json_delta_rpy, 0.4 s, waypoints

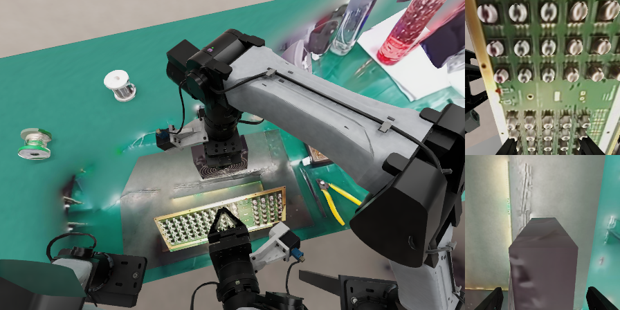R 266 75 112, -6 15 -99, 95 32 -1, 77. L 116 39 107, 81 29 -51, -49 -15 -86, 55. Camera 60 1 563, 40 8 -91, 10 -99 -4

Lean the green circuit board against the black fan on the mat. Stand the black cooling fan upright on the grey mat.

{"right": {"position": {"x": 2.9, "y": -8.0, "z": 44.9}, "rotation": {"roll": 0.6, "pitch": 0.0, "yaw": 0.1}, "grip": 0.83}, "left": {"position": {"x": 0.0, "y": 0.0, "z": -0.1}, "rotation": {"roll": 0.1, "pitch": 0.0, "yaw": 0.0}, "grip": 0.15}}
